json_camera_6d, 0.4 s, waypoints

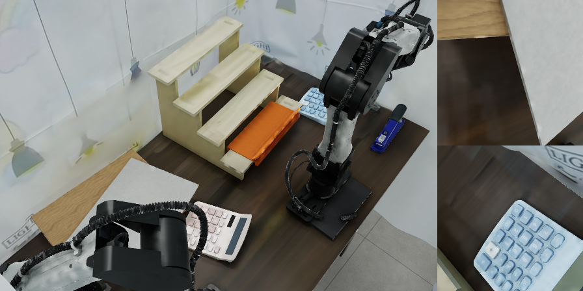R 354 -198 1086, -34 4 94, 93 18 33, 26. L -221 278 784, 31 12 94, 56 -83 -8, 0. Camera 881, 0 -63 -77
{"right": {"position": [0.354, -0.198, 1.086], "rotation": [0.156, -0.982, 0.102, 0.926, 0.182, 0.331], "gripper": 0.026}, "left": {"position": [-0.221, 0.278, 0.784], "rotation": [-0.768, -0.552, 0.326, 0.560, -0.825, -0.078], "gripper": 0.000}}

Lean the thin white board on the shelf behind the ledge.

{"right": {"position": [0.355, -0.198, 1.086], "rotation": [0.156, -0.983, 0.101, 0.926, 0.181, 0.330], "gripper": 0.028}, "left": {"position": [-0.210, 0.270, 0.783], "rotation": [-0.763, -0.546, 0.346, 0.530, -0.835, -0.150], "gripper": 0.000}}
